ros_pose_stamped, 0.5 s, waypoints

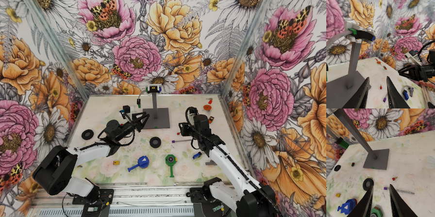R 312 -175 203, 74 39 -55, 23 -91 -34, 35. L 341 32 259, 64 -76 9, -74 -58 33, 37. Camera -140 -58 887, 64 -1 -77, -1 -100 0
right_pose: {position: {x: 0.3119, y: -0.1754, z: 0.2026}, orientation: {x: -0.879, y: -0.027, z: -0.428, w: 0.208}}
right_gripper: {position: 0.0351}
left_pose: {position: {x: 0.3407, y: 0.0318, z: 0.2588}, orientation: {x: 0.649, y: -0.177, z: 0.608, w: 0.422}}
left_gripper: {position: 0.0368}

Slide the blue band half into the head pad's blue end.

right_pose: {position: {x: 0.2628, y: -0.2375, z: 0.1668}, orientation: {x: -0.916, y: 0.305, z: -0.190, w: 0.178}}
left_pose: {position: {x: 0.2957, y: 0.0463, z: 0.2122}, orientation: {x: 0.676, y: -0.128, z: 0.298, w: 0.662}}
left_gripper: {position: 0.0377}
